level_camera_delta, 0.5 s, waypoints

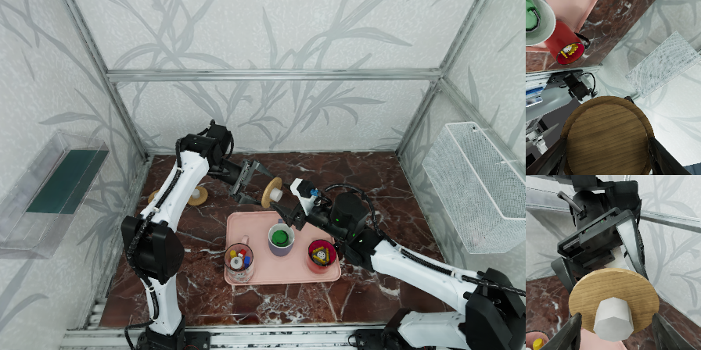R 48 594 422, -81 5 58, 57 -14 81, 61. L 8 595 443, 88 44 -18, 44 -61 66, 75. Camera 889, 0 77 64, 100 0 0

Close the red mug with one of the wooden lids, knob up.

R494502502500499501501 L500500500500500500460
